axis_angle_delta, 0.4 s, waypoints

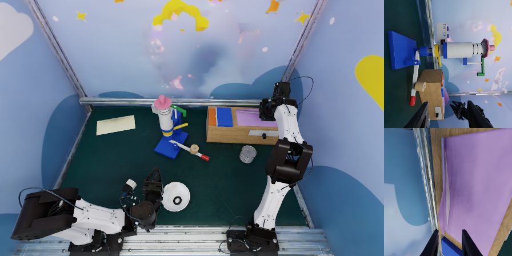R 529 -415 210, 63 -2 -78, -78 4 -63, 30. L 205 73 190, 100 -7 -1, 1 -2 100, 48. Camera -131 -47 880, 63 -2 -77, -1 -100 2

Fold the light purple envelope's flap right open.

right position: 0.5 -0.7 -1.3; rotation: -0.11 0.97 -0.22 7.9; gripper: 3.0
left position: 0.1 0.0 0.2; rotation: -0.97 -0.17 0.20 0.5; gripper: 4.9
